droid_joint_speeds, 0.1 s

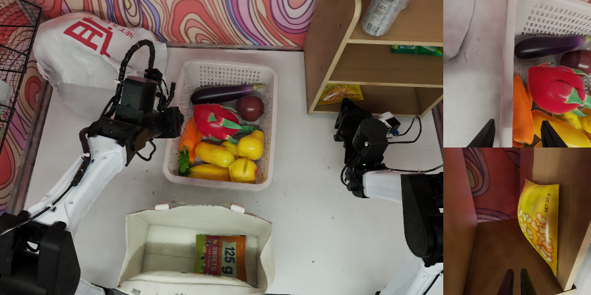R joints 6 117 48 54 4 92, 515 -265 93, 97 2 -25, -25 1 -97, 6. L joints -15 97 71 -26 7 -16, 426 174 141, 55 -27 -79, -8 -96 27, 44. Camera 32 44 905, 39 1 -92, 4 -100 1

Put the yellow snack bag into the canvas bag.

[0.00, 0.01, -0.01, 0.04, 0.01, 0.00, 0.94, 0.00, 0.00, 0.00, 0.00, 0.00, 0.00, 0.50]
